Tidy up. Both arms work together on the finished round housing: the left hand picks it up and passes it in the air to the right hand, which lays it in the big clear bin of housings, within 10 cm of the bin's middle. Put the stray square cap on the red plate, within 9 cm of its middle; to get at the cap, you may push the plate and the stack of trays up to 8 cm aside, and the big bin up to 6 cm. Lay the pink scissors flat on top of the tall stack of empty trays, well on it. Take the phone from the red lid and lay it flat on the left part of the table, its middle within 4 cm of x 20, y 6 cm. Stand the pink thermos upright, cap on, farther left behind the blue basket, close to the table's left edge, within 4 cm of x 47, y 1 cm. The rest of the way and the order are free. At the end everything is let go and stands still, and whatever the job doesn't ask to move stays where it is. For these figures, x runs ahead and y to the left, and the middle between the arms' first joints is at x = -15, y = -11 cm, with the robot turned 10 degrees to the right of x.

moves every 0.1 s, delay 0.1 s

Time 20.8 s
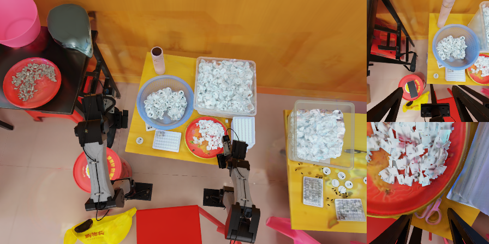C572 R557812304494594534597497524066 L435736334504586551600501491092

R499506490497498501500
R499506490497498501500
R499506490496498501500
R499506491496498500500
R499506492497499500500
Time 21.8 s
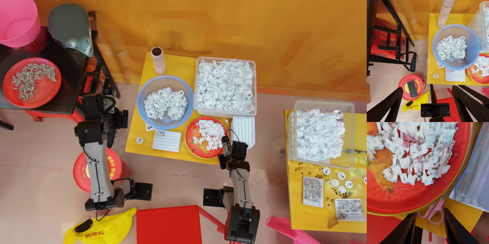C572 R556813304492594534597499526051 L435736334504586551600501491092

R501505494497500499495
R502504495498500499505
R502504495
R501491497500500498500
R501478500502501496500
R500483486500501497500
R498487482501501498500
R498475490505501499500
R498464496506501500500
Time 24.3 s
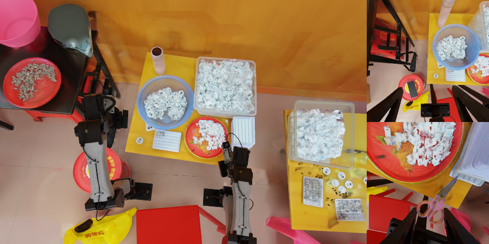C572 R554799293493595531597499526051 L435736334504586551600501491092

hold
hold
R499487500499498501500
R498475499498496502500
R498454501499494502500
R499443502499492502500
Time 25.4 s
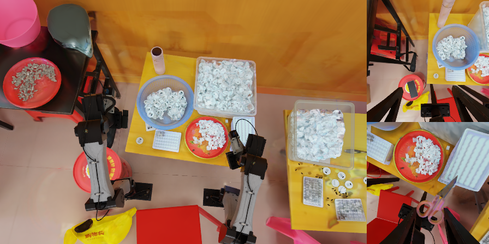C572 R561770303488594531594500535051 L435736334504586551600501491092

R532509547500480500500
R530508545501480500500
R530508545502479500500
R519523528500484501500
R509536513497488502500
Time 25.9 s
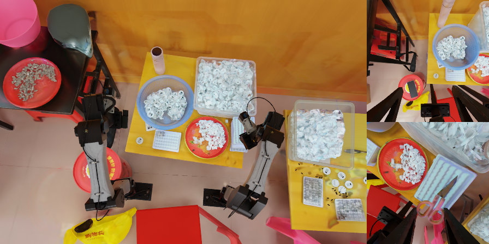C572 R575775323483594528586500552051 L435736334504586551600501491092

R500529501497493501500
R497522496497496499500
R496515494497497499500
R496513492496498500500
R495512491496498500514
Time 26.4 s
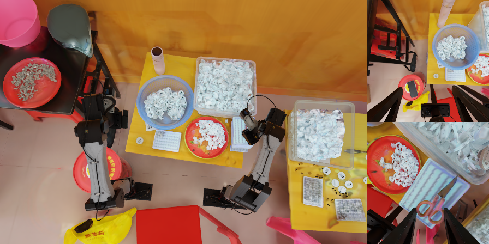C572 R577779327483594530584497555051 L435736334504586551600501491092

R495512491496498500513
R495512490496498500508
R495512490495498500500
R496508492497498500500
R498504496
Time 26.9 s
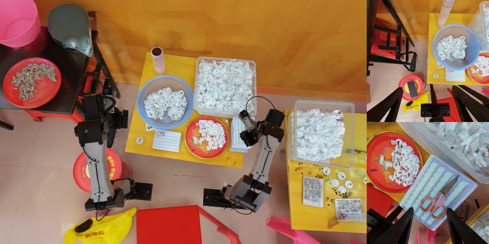C572 R576781325483595528583499555063 L435736334504586551600501491092

R499502497
hold
hold
hold
hold
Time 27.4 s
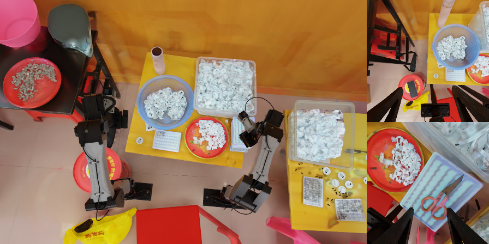C572 R576782325483595527583499556063 L435736334504586551600501491092

hold
R500481502501500500506
R501462504502500499506
R489462513505510499469
R477472523509519499467
R459488525508533502484
R451498526508545505500
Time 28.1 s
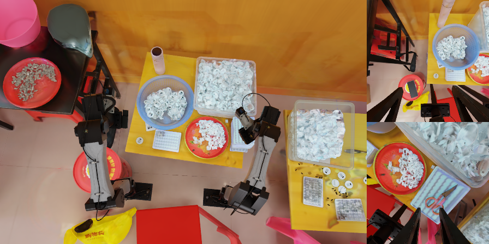C572 R567772329487593535586493550036 L435736334504586551600501491092

R451508523505553507500
R456513522504558508500
R473520523503550506500
R486525526502541504500
R501532524500528502500
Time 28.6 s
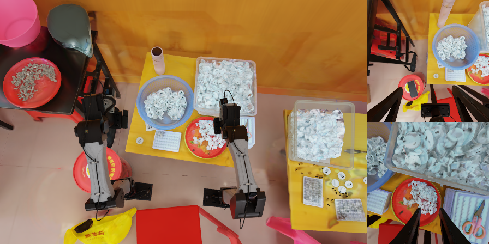C572 R546774339498588547600498508036 L435736334504586551600501491092

R506533520499518501500
R508523511499511500500
R506514506498507500500
R505507503499506500500
R505506504499505499500
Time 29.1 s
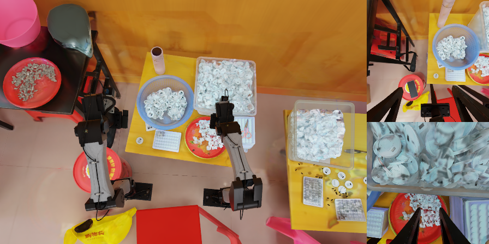C572 R546782344504588547600499492036 L435736334504586551600501491092

R505506504499504499500
R505506504499504499500
R504505503
R503502503
R502500502
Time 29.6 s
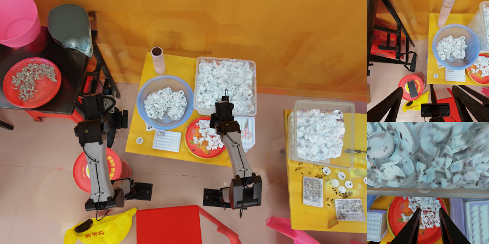C572 R546784345507588546599499488036 L435736334504586551600501491092

hold
hold
hold
R500498501
hold
R499498501
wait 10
R498492512502499502500
R496485523503498503500
R496488528502498503500
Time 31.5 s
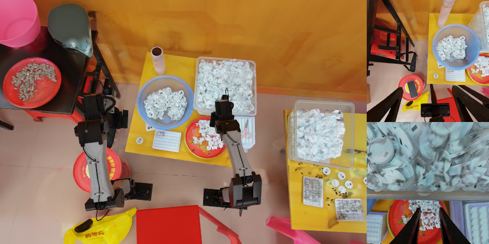C572 R546782347507588548599499488036 L435736334504586551600501491092

R498495525500498503500
R499495530502498502500
R500491536504498502500
R501489538505498501500
R501487538506498500500
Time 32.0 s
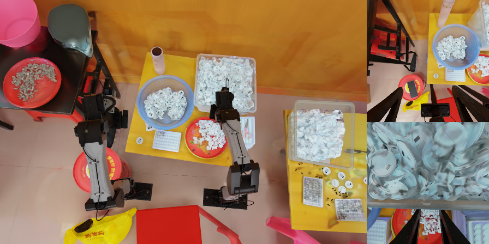C572 R546783356505590543599501487036 L435736334504586551600501491092

R504493534505498498500
R508500530504499497500
R508500522503499497500
R507498515503499497500
R506497511503499497500
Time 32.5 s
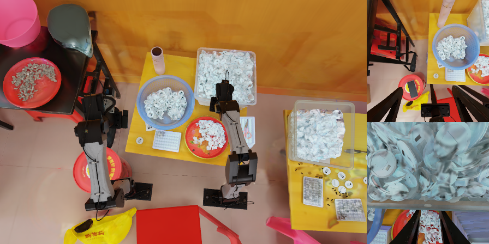C572 R546784363505590543599500487036 L435736334504586551600501491092

R506496510504499498500
R506496510504499498500
R506496510503499498500
R506496510503499498500
R506496510504499498500
R504497495503500497500 L502512497497510501460
R503497480502501496500 L505525494494520503460
R503489471502500496500 L510540491490535505480
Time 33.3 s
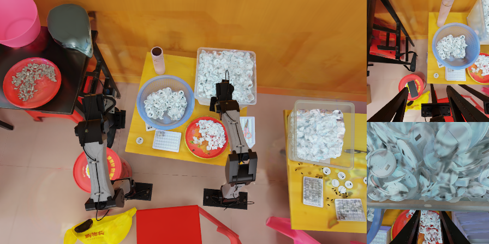C572 R547784363506589544599500487036 L436740333506588547599502485054

R503481463501500497500 L511545489489546507500
R499461471502499499530 L515546489490554508500
R497449479502499500530 L519548488490559508500
R497452490503499501514 L516546487490560509500
R497456497505499501500 L512545486490560510500
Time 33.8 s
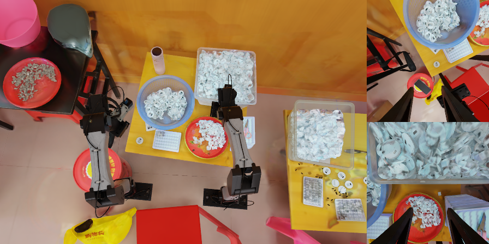C572 R548771354508589544599497487065 L439759328518596522573503431053

R497473495503499501500 L511543488490561510500
R497485495 L509541488489561510500
R497491495 L508545492493549508500
R497492495 L508551495497537506500
R497492496 L509556496499522503500
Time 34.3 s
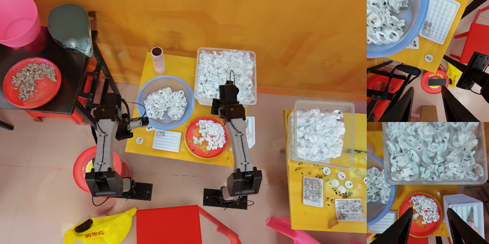C572 R548766354508589545599498487065 L443775324515599500519497402053

R497491496 L510558494499511501500
R497492497 L509550494498505499500
R497493498 L508540495498503499500
R497496499 L506523497
R498500499 L505512496
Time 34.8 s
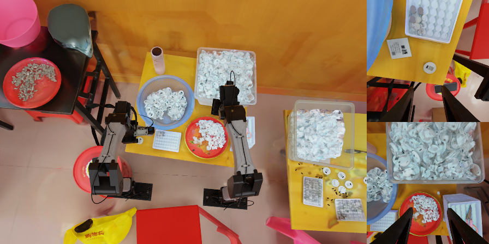C572 R548764353508588547599498487065 L446796323513599499506498400053

R498501500 L504505498
L503504499
L503503498
L503503498
L503503499
L502502500
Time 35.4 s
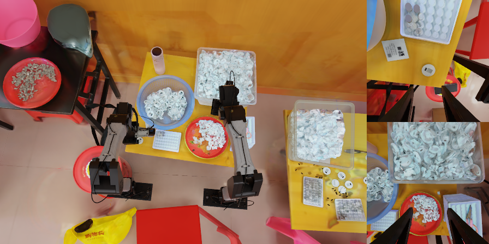C572 R548764353507588547599498488065 L446797323513599498505498400053

L502501500
hold
hold
hold
hold
hold
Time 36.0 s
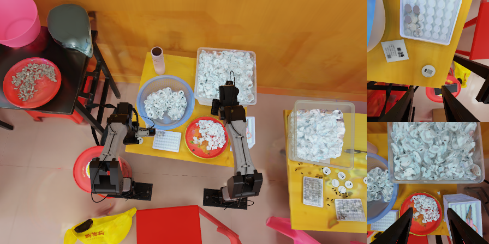C572 R548764353507588547599498488065 L446797323513599498505497400053

hold
hold
L502511499
L505522498
L505528496
L505528495
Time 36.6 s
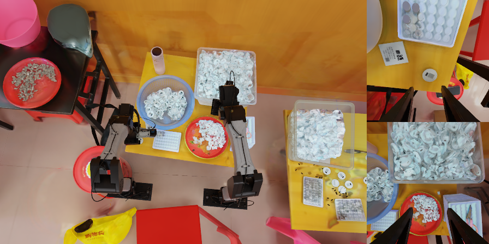C572 R548764353507588547599498487065 L448803323513599499503498400053

L504524497
L503522497
L501513498
L500506498
L500501500500498500473
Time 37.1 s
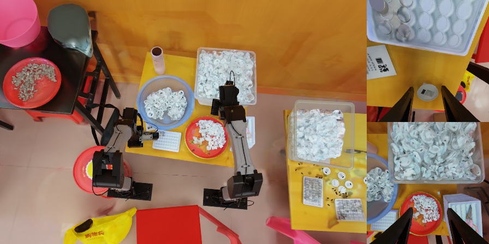C572 R548764353507588547599498487065 L449811322513599498503497400053

L500500501500498500473
L500500500500498500487
L500500500500499500492
L500500500500499500492
L500500500500499500492
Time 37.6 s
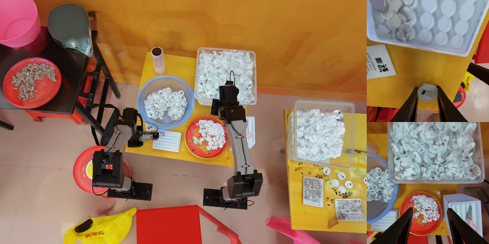C572 R548764353507588547599498487065 L449811322513599498505497400035

hold
hold
hold
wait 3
R499502499496503508500 L496479506503500500490
R498504499492506516500 L492458512506500500490
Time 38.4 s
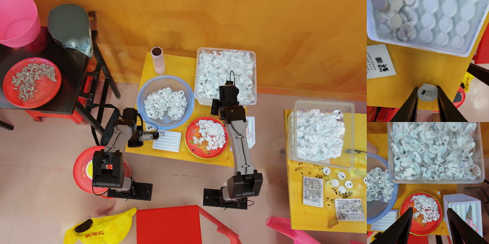C572 R547764352506589545599499487065 L449811322513599497505496400035

R493498498490511527500 L490439514508501500490
R491491497489515534500 L489428517510501500490
R485484497489517539500 L503433514506498495490
R482481497490517541500 L517440514502496490490
R480481496489517542500 L534448518499489480490
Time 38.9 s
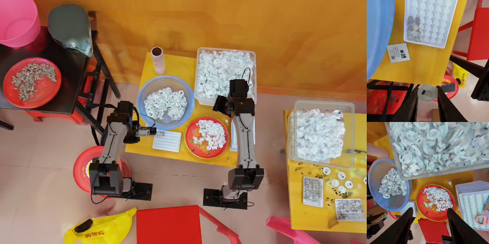C572 R544760350478592532589532468065 L449788323517599497506496400035

R480480495488517543500 L545454521497483471490
R480481492486518544500 L557458523494479465490
R480482488485518544500 L565455524492477461490
R480479490486517544500 L570447522492477459490
R480479490486516543500 L571441519492476458490
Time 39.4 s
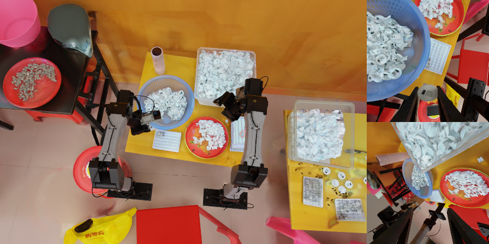C572 R538753348441576527553562442065 L469774332553585501526485405035

R480475490487516542500 L569446515487476458490
R480471488488516542500 L566452508481476458490
R483470486489513536500 L564453502478477458490
R486473485489510531500 L562452500475478459490
R491482488492506521500 L556454502472477461490
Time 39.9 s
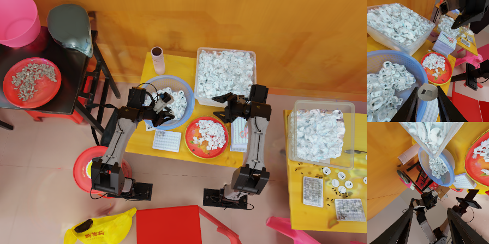C572 R532745347419548533512569428065 L498758344587546520537467413035

R496491490493504513500 L550462505468476463490
R499496491496502508500 L544478509468479471490
R501498493498502504500 L540489515470482479490
R502499493500501503500 L533503519477486489490
R502499493 L527516520482489496490
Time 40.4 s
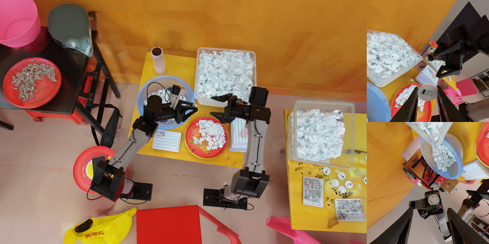C572 R530743346415542533503565424065 L520746346595516528532435431035

R501499495 L515510517490491499490
R500499497 L505496514497492499490
L500486512502494499490
L499484511504495499490
L500484510505496499490
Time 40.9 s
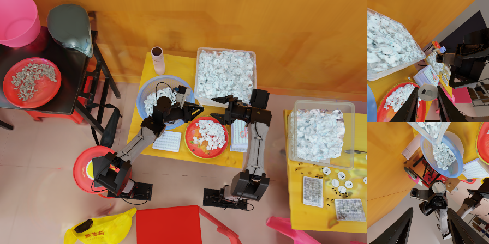C572 R530742344415540533501565424065 L523753348593521531536428441035

L500484509505497499490
L500488507504498499490
L500493504
L499497502
L499498501
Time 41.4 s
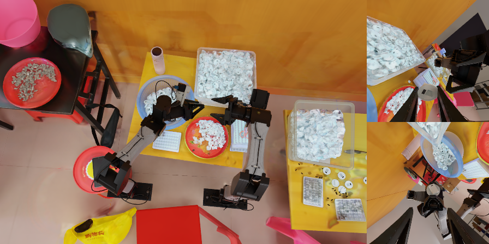C572 R531742344415540533501565424065 L524749350592519533536429440035

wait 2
R490510504500500499500
R480520508499500498500
R474524508496500499500
R472525507493501500500
R476519507493502501500
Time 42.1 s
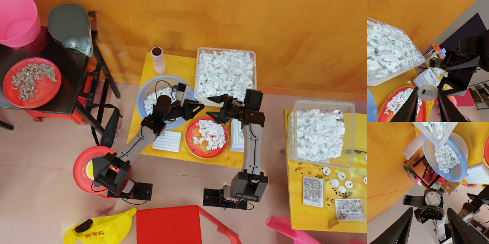C572 R524748348415539535503570429065 L524749350592519534536430439035

R479515506492503501500
R486509503493502500500
R492506501494502500500
R496505501496502499460
R496504500497501499460
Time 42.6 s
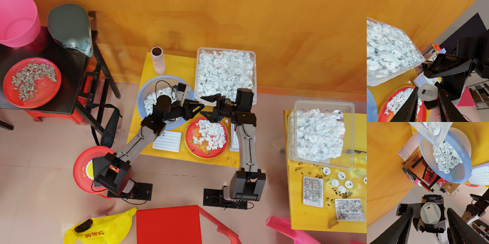C572 R520751350414539534501567426055 L524749350592519534536430439035

R496504500498501499479
R497503500498500499490
R497503500498500499490
R497503500498500499490
R497503500
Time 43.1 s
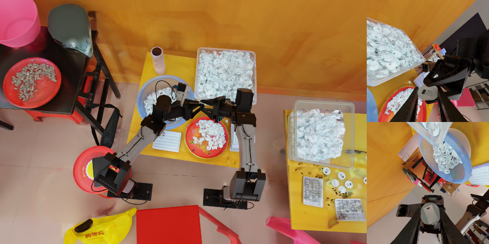C572 R520751350415539534500567425035 L523749350592519534537430439035

R497502500
R498502500 L500499500500500500524
R498501500 L500499500500500500524
L500499500500500499515
R504498503
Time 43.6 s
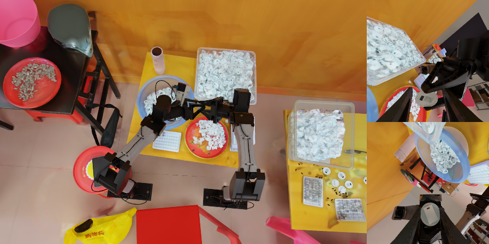C572 R518752349415541533502564423035 L523749350592519534537430439057

R504498503
R504498503
R503498503
R502498502
R502499502 L488500495
R502500502 L475499491498500501500
L468495489
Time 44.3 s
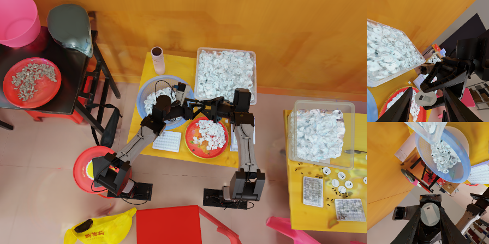C572 R518752349415541533501564424035 L522748349592518534536430439057

L467492491499500501500
L479498492
R500498500 L489506493
R500498500 L495512494498502502500
R500498500 L495513495497501502500
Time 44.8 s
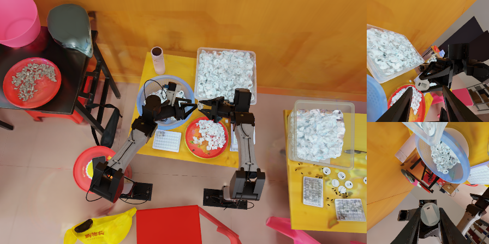C572 R519752349415541533501565424035 L515743348592516535536430438057

R499498500 L495512496498501502500
R499498500 L495511497
L496507497
L497504498
L498501498
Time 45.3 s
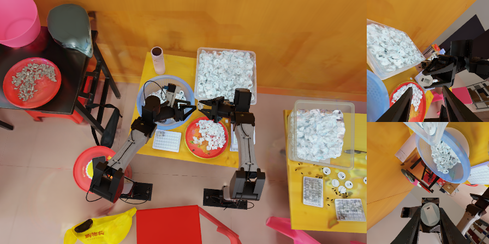C572 R519752349415541533501565424035 L514746347592518534536429439057

hold
hold
hold
hold
R509498511504499493490 L503499492503500507500
R518496522509498485490 L505497483506500513500
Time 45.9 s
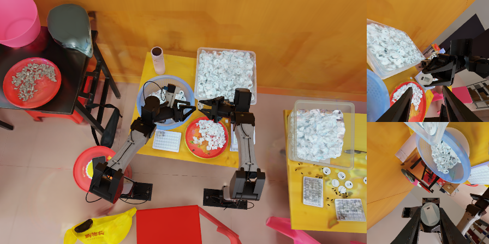C572 R519751350415541533502564424035 L513748346592522533538429441057

R526500531516496475490 L504502470512502523500
R530507535520493466490 L504503462517505529500
R528511535522490461490 L502509459520506534500
R525513536524488458490 L501513461521506536500
R528514535523488457490 L502522467520505538500
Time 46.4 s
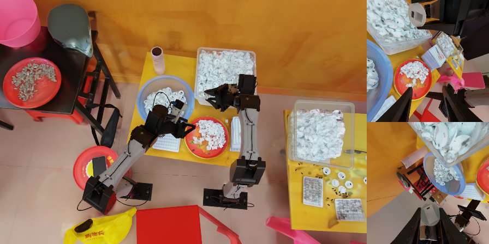C572 R526749361427559536527572437035 L512757327581554525556446437057

R529515534521489456490 L502527473518504539500
R531515535520489456490 L506530482513498537500
R532515534519490455490 L511532489508492534500
R533513536519490455490 L520538498501482528471
R534511537519491455490 L525542504496473523471
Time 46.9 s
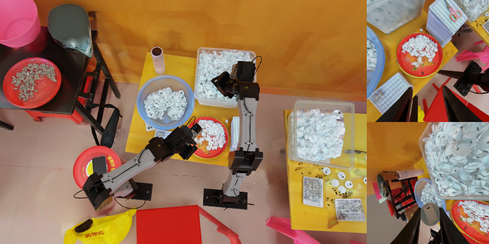C572 R538750378459576550572561467035 L515774309543587524567486427043

R535518536517491455490 L530541509493468519485
R535526531513491455490 L534540511492467517500
R532521525513492455490 L527535509492471513500
R529516518513493455490 L518532506492476511500
R531529513506496462490 L510518504496483506500
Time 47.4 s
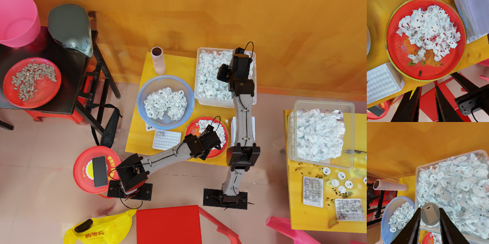C572 R548753394490570571597524490035 L523792310510598518589500454029

R535535510502498469490 L511508504500490502500
R530534504500500479490 L509502503502494500500
R521539499497501487490 L508501502502496500500
R510534493496502493490 L507503502502497501500
R500525491498502496490 L507503502
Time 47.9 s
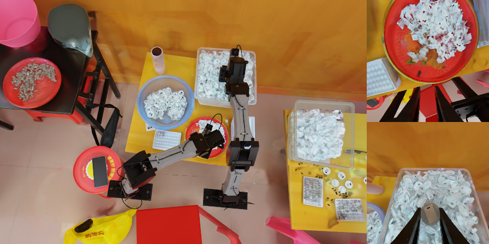C572 R555763399503566575600501495035 L524793310508598517592500461029

R499516490498502498490 L506503501
R501509489497502498490 L503502500
R501501490499502498522
R501500491499502498522
R501500491499502498514
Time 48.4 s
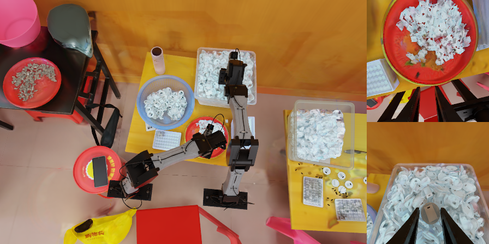C572 R555767399503567574600501495055 L525793311506598519593501463029

R501499491499502498500
R500498492
R500498495
R500500497
R501502499
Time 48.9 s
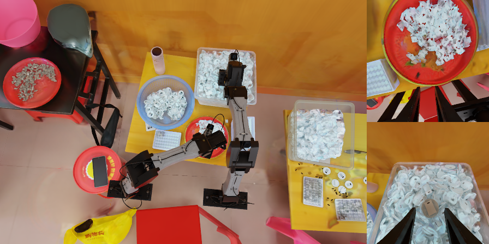C572 R555766397506567574600499493055 L525794311506598519593501463029

R500503499
hold
hold
hold
hold
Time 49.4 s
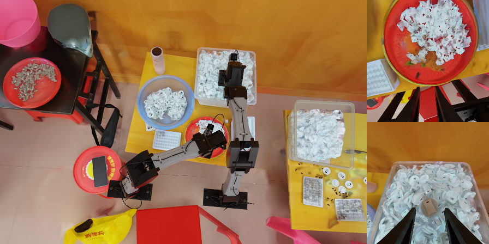C572 R555767397506567574600499493055 L525794311506598519593501463029

R499482499501500500500 L498517500501501502500
R499464497502500500500 L496534500501500504500
R513450488503503501500 L495544499501500504500
R526438481506507501500 L492547496500500505500
R536455463502509502500 L492531494
R544474452498510504500 L492518491501500500500
